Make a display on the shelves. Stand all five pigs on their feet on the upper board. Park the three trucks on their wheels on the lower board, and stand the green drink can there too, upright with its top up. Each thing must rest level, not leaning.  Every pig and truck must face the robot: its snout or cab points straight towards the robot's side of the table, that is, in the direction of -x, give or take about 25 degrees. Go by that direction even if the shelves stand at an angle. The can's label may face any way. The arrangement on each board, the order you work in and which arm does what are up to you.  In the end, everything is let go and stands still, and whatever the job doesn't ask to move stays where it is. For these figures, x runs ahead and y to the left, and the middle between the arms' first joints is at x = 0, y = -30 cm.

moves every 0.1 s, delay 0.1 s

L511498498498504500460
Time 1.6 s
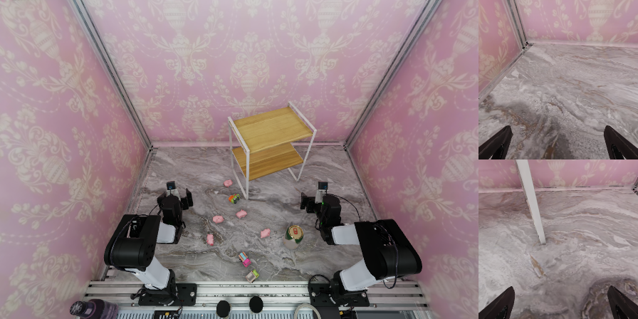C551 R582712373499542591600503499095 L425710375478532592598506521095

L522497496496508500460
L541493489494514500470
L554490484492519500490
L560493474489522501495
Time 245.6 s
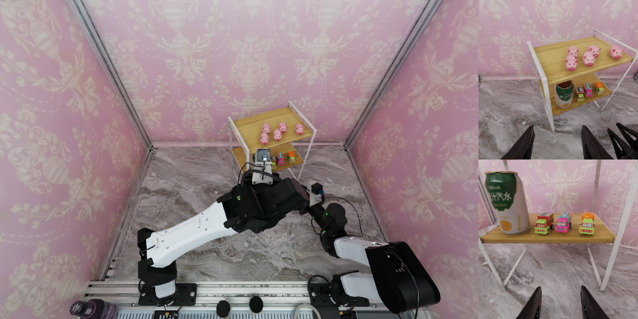C551 R558686365457507590590504543041 L513629345501533594600501498049

R501488492507498501500
R501489494506499501500
R501491495505499501500
R501492495504500500500
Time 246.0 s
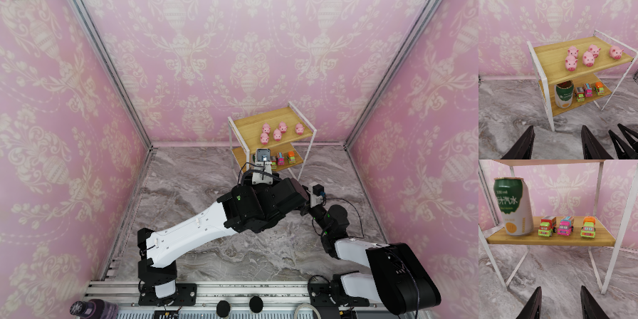C551 R558685364455504589589503545041 L513629345501533594600501498049

R501493495504500500500
R501493495504500500500
R501493495503500501500
R501493495503500501500
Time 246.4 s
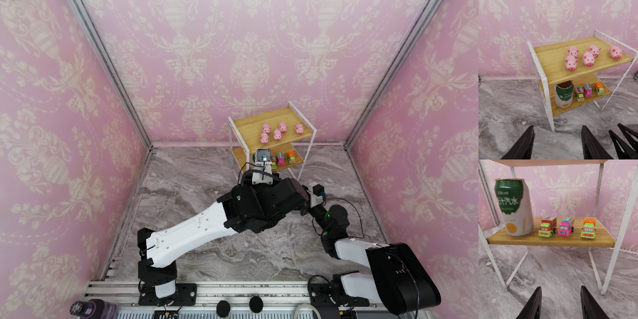C551 R558685364455504589589503545041 L513629345501533594600501498049

R501493495503500501500
R501493495503500501500
R501494495503500501500
R501495496
R501496498
R501496498
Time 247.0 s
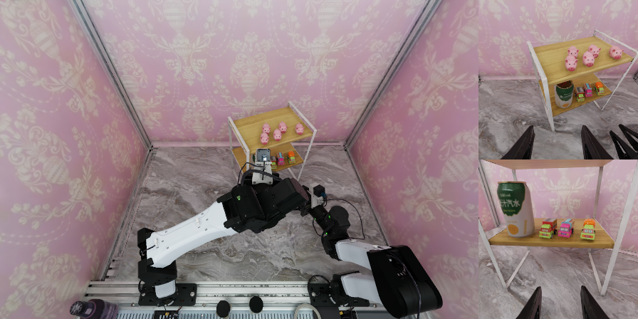C551 R558684364455503589589502545041 L513629345501533594600501498049

R501496498
R501496499
R501497499
R501497499
R501497499
R501497499
R501497499
R501497499
R501498499
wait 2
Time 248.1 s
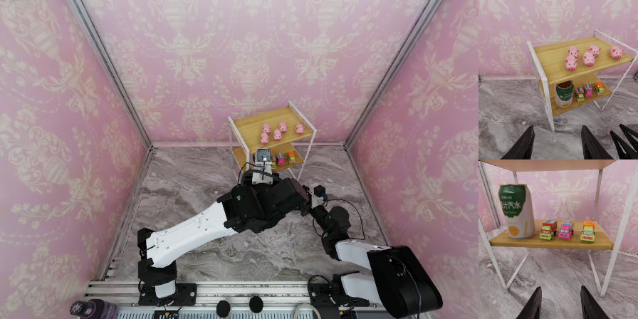C551 R558683363455501589589502545041 L513629345501533594600501498049

hold
hold
hold
hold
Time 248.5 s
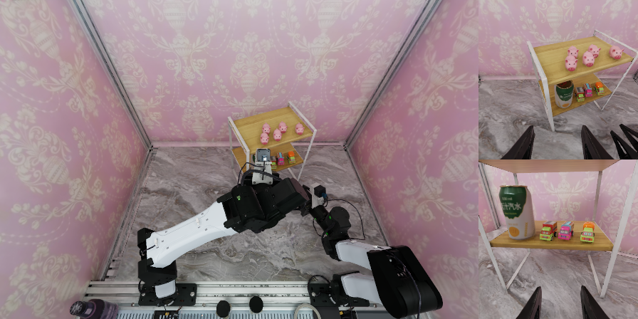C551 R558683363455501589589502545041 L513629345501533594600501498049

hold
hold
hold
hold
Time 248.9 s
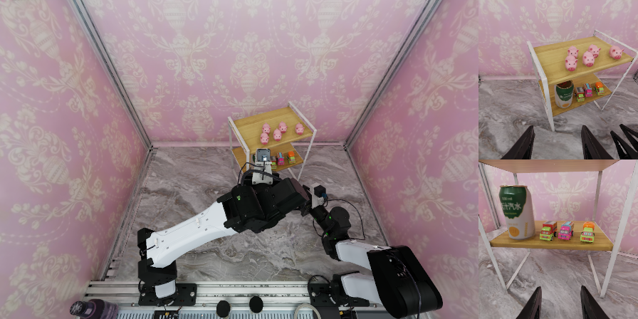C551 R558683363455501589589502545041 L513629345501533594600501498049

hold
hold
hold
hold
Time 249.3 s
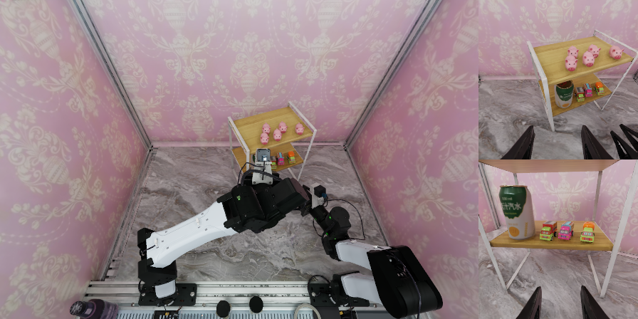C551 R558683363455501589589502545041 L513629345501533594600501498049

hold
hold
hold
hold
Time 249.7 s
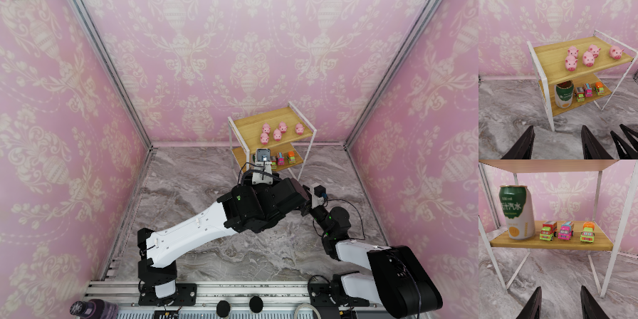C551 R558683363455501589589502545041 L513629345501533594600501498049

done
